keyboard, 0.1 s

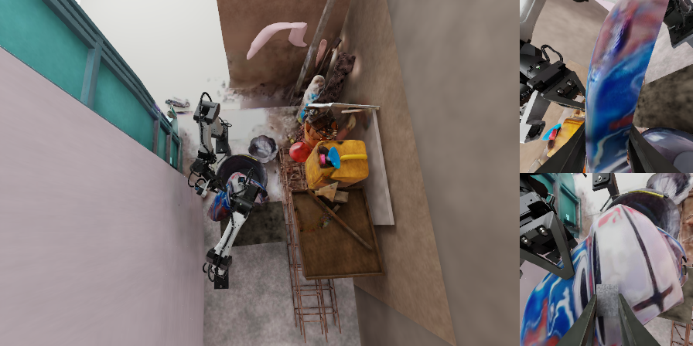R -118 1174 147, -35 88 33, 94 34 7, 27. L -190 1193 174, 66 9 -74, -42 87 -26, 47. Camera 1711, 0 97 23, 100 0 0

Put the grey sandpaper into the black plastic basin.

R> d1 r4 s3 x4 L> x11
